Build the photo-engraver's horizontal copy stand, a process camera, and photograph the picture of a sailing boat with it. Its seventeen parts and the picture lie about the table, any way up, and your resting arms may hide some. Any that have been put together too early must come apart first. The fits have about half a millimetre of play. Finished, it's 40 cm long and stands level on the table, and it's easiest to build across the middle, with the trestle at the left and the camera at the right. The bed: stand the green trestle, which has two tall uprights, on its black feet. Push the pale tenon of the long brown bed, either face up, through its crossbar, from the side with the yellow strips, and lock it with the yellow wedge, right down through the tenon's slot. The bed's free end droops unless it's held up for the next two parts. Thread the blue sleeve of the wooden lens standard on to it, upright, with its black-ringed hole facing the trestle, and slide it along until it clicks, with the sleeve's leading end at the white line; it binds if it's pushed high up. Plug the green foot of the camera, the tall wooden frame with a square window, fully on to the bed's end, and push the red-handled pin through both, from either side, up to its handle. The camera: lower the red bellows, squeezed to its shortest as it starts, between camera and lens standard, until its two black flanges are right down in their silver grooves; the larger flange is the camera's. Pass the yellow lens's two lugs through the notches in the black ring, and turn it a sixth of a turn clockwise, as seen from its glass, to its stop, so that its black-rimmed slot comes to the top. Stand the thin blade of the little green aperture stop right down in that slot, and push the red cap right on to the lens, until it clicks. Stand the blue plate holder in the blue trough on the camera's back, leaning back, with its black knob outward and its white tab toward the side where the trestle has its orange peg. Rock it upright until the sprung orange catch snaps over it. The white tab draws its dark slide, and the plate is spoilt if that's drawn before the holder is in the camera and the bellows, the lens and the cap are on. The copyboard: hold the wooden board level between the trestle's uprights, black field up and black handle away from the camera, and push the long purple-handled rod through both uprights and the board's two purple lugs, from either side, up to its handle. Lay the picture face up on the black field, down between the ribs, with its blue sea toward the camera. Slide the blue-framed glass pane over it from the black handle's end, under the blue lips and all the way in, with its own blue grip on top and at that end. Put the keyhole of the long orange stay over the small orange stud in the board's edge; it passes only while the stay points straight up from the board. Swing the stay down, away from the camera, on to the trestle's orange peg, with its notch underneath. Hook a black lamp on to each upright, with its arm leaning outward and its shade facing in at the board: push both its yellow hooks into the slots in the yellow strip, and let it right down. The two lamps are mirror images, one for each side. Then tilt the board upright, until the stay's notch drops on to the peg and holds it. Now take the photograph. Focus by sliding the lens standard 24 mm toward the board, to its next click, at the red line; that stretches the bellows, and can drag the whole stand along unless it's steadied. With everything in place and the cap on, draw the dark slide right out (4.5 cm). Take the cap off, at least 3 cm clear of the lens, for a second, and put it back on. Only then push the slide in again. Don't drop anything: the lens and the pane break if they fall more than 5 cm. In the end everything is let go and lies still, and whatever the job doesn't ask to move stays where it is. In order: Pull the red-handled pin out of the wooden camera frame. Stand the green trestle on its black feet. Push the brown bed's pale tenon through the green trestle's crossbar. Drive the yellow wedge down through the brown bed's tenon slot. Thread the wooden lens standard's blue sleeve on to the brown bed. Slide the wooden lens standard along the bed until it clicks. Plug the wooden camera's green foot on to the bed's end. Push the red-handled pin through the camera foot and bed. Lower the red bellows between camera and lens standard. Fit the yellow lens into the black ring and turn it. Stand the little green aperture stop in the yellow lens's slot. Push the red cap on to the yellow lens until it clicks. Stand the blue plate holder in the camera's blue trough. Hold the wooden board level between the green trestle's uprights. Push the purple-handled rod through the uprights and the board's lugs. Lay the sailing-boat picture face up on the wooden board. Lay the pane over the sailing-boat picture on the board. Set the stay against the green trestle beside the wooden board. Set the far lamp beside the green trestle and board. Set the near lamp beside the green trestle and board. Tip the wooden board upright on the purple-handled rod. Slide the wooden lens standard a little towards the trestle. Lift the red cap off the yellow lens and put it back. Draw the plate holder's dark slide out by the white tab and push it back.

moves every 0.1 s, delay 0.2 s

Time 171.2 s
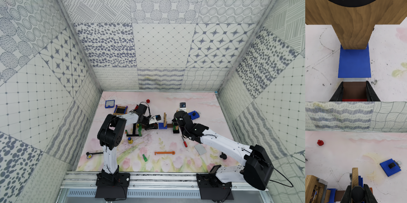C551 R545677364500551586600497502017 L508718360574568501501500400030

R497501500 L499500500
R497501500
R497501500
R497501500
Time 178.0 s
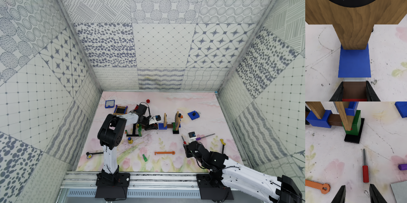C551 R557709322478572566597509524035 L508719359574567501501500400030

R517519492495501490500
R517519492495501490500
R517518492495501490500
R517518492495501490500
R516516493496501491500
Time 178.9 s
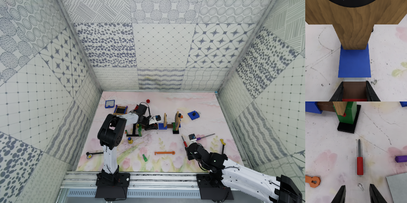C551 R561714319482577562597503524035 L508719359574567501501500400030

R501498502
R500498502
R500498502
R499498501
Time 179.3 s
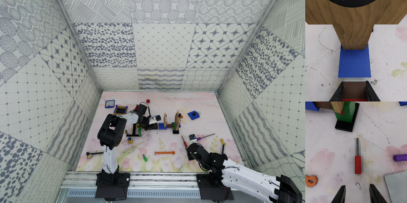C551 R562714319484577562597501524035 L508719359574567501501500400030

R499498501
R498498501
R498498501
R498498501
R498498501
R498498501
R498498501
R498498501
R498498501
R498498501
R490501512504498504500
R484504522506497506500
R484505521506497506500
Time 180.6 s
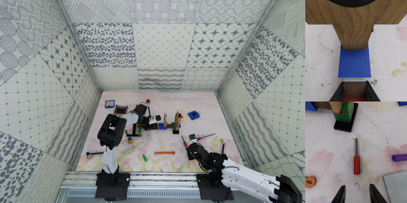C551 R562714320484576563597501523035 L508719359574567500501500400030

R488513516504497504500
R491516512502497503500
R494517511501498503500
R497517506499498502500
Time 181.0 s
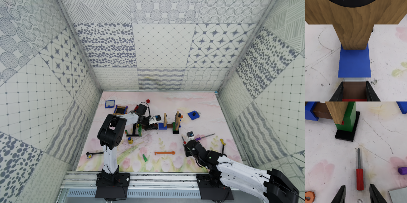C551 R559716327483573566597502523035 L508719359574567500501500400030

R498514502499498501500
R499513500
R501514498497498500500
R503515496496499499500
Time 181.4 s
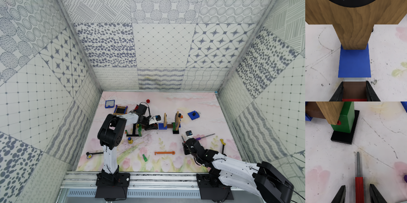C551 R559720330483573566597502523035 L508719359574568500501500400030

R503515495496499499500
R503515495496499499500
R503513495497499499500
R502510494497498500500
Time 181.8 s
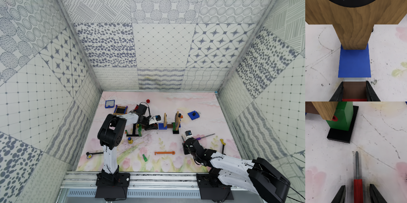C551 R559723330485575565598501522035 L508719359574568500501500400030

R502508494
R502508493
R502508493
R502508492
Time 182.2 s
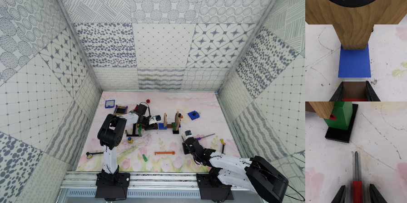C551 R560723331485575564598501522035 L508719359574568500501500400030

R502507494
R500503497
hold
hold
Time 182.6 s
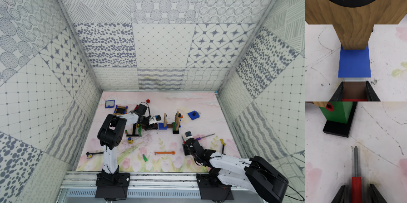C551 R560726329484577562597501524035 L508719359574568500501500400030

R500500500501501500465
R501500500501501500465
R501500500500501499486
R502500500500501499488
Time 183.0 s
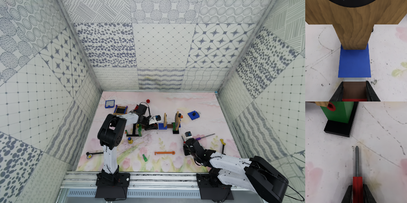C551 R560725329483576562597502524013 L508719359574568500501500400030

R501500500500501499488
R502500500500501499488
hold
hold
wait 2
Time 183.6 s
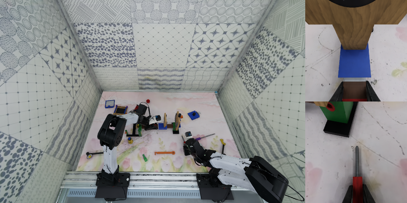C551 R560725329484576563597501524013 L508719359574568500501500400030

hold
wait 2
L500500500500500500514
L500500500500500500514
L500500500500500500512
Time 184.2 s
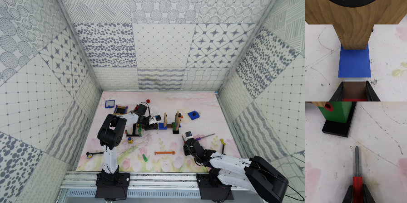C551 R560725329485576563597501523013 L508719359574568500501500400030

L498505495
L497507494497500502500
L497507494497500502500
R500497498498500501490 L495501491496500503500
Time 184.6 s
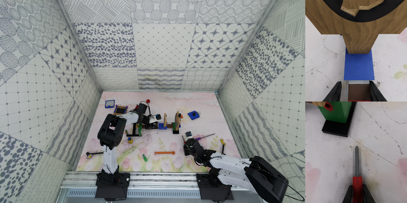C551 R560725329485576563597501523013 L509717361575566502501502400042

R501494495497501501490 L493495488494500503500
R484483495497504512490 L492481490496500505500
R466473497497506524490 L492468494499500506500
R452471506501511533490 L491457500511501511500
R447474514503516538490 L488454503522502516500
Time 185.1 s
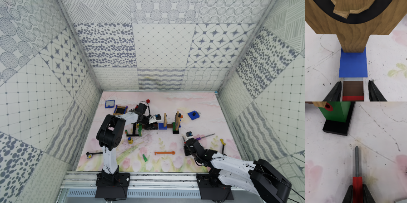C551 R558722328481577562598507520013 L508713359574567500501499400042

R457485520505518532490 L488465499524502517500
R468488528507518525490 L489477498523502517500
R480487530508514516490 L490493498515501514500
R487487527507509511490 L490504495509501512500
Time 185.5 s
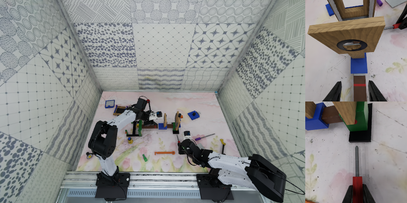C551 R546721329472571564595531507013 L507695360568571515498523403042

R491487520506505507490 L491510496504501509500
R494490514505503505490 L492511496502500507500
R496492510504502504490 L494509497501500506500
R497492509504502504490 L495508497500500505500
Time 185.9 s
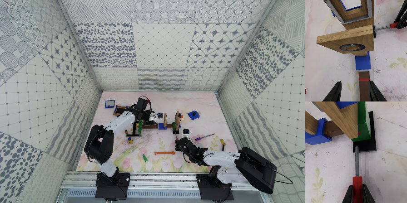C551 R544720334472568568593536503013 L506694360564574520496530405042

R497493509503502503490 L496507497500500504500
R498493509503502503490 L496507497500500504500
R498494507503501502490 L497506497500500503500
R498496505502501502490 L497505497
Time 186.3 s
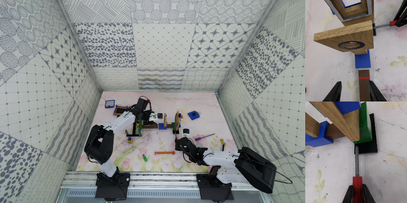C551 R543719335471567569593538502013 L505695359563575521495530405042

R498498502 L498502498
R499499501
hold
hold
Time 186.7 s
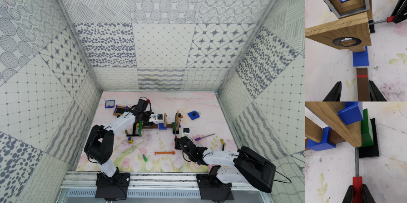C551 R543718336471565570592539502013 L504697359561577520495530405042

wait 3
R502501500
R502501500500499500490
R503501501
R503501500
R502501500
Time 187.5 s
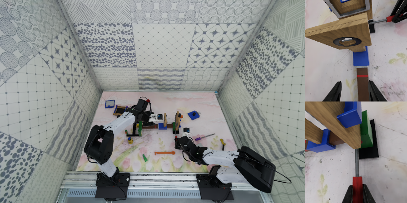C551 R543718337472564571592539501013 L504696359561577520495530405042

R501502499
R500502498500497500490
R498502496499497500490
R498502495499497499490
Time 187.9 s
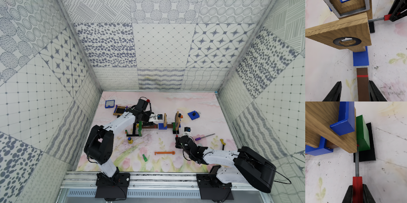C551 R545718338473564572592540500013 L504696359561577520495530405042

R498503495499497499490
R499503496499497499490
R500503496499497499490
R500503496
R500502496
R501502497
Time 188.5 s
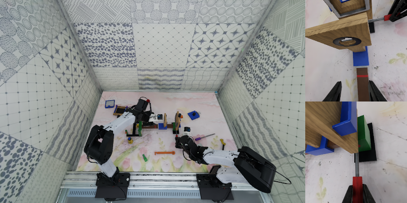C551 R544718338471564571592539502013 L504696359561577520495530405042

R502502498
R501502499
R501502499
hold
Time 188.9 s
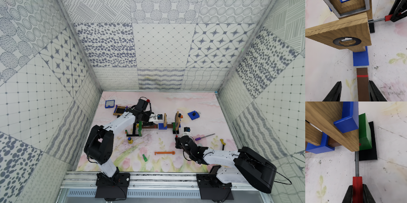C551 R544718337471565571592539502013 L504696359561577520495530405042

hold
R500500501
R500500502
R499500502
R498500503
R498500503
R498500504
R498500505
R497499506
R497498507
R496497509
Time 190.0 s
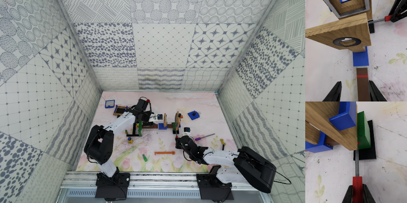C551 R545719337471565570592538502013 L505696359561577520495530405042

R495496510
R494495510
R493494511502499502490
R493493511502500503490
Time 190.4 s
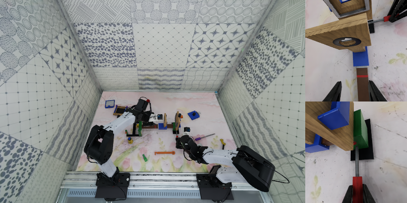C551 R545720338472567569593537502013 L505696359561577520495530405042

R493493512502500503490
R492492512502500503490
R493491513503500503490
R494491515503501503490
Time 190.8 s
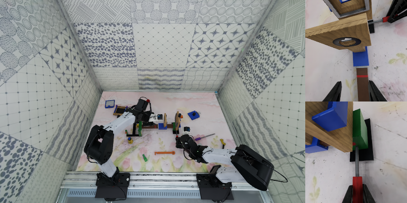C551 R545721338472567568593537502013 L505696359561577520494530405042

R494490514504501503490
R494490513504501503490
R493489512504501503490
R493489512504501503490
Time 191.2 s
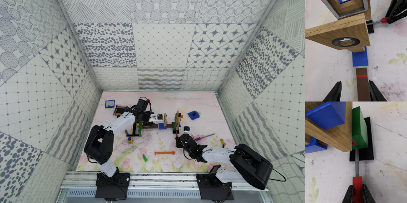C551 R545721339471568568593537502013 L505696359561577520494530405042

R493489512504501503490
R493489512504501503490
R494489511504501503490
R495490509504501503490
R496491507503501502490
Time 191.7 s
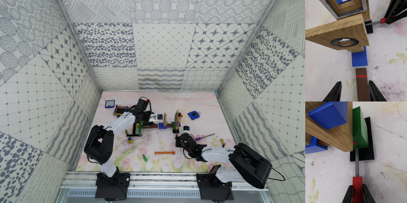C551 R545721340472568568593537502013 L505696359561577520495530405042

R497494505503501501490
R499497503
hold
hold
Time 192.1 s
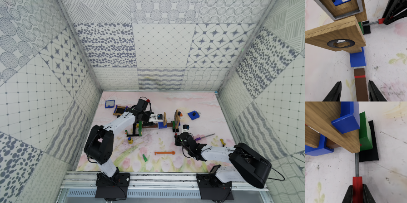C551 R543719342470565570592540503013 L505696359561577520495530405042

R502501499
R502501499
R503501499
R503501499
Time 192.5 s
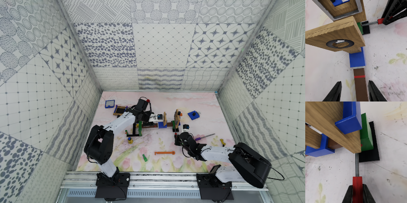C551 R543718342470564570592540503013 L505696359561577520495530405042

R501502498
R501502498
R501502498
R501502498
R501502498
R501502498
R501502498
R501502498
R501503498
R501503499
R501503500
R501503500
R500503501
R500503502
R500503503
R499503503
R499502503
R498501503
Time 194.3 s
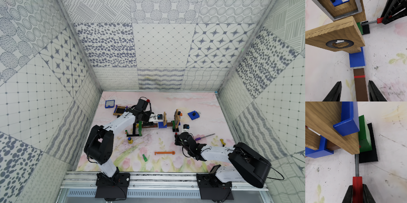C551 R544719343472564571592539502013 L505696359561577520495530405042

R498501503
R498501503
R498501502
hold
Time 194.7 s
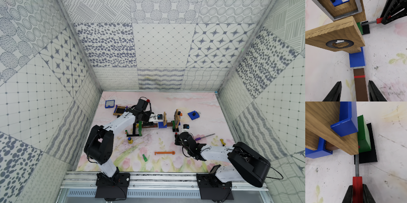C551 R544719343472564571592538502013 L505696359561577520495530405042

hold
R499501499
R499501499
R499501499
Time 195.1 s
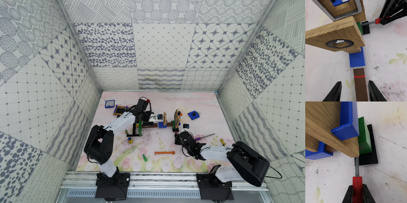C551 R544719344472564571592539502013 L505696359561577520495530405042

R499501499
R499501499
R499501498
R499501498
R500501498
R499501499499498500490
R499501500
R499501501499497500490
R499501501498497500490
R499501502498497500490
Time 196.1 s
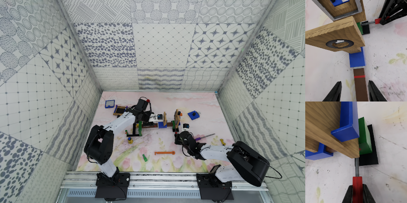C551 R544718344471564571592539502013 L505696359561577520495530405042

R499501501499497500490
R499501501499497500490
R499501501499497500490
R500501502
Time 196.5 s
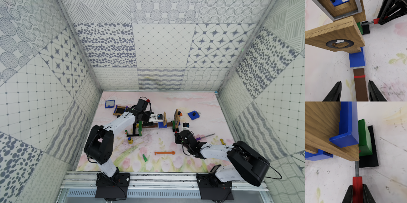C551 R544718345470565570592539504013 L505696359561577520495530405042

R500501502
hold
hold
hold
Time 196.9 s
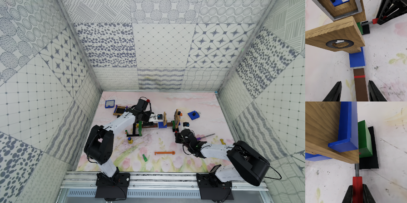C551 R544718346468565569592540505013 L505696359561577520494530405042

hold
R499501502
R499500504501499501490
R498500507
R498500508
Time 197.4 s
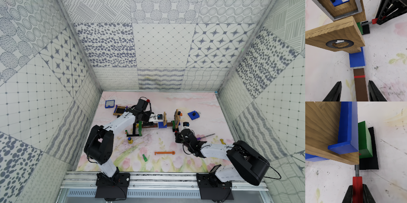C551 R544718347468565569592539505013 L505696359561576520494530405042

R498499510
R498499510
R498499509
R498499508
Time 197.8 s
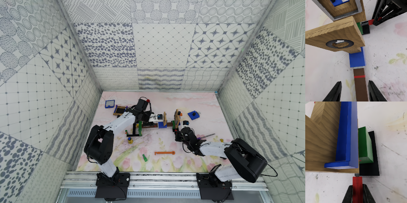C551 R544718350468565569592540505013 L505696359561576520494530405042

R499499507
R499500507
R498500507
R498499508
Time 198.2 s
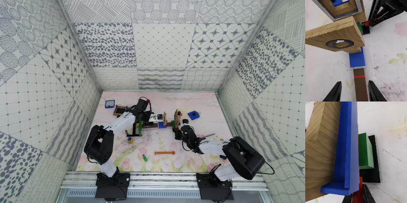C551 R544718352468565569591540505013 L505696359561576520494530405042

R499500507
R499500506
R499500505
R499500505
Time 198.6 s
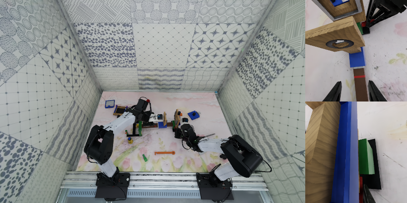C551 R544718355467565569591540506013 L505696359561576520494530405042

R499500504
R500500503
hold
hold
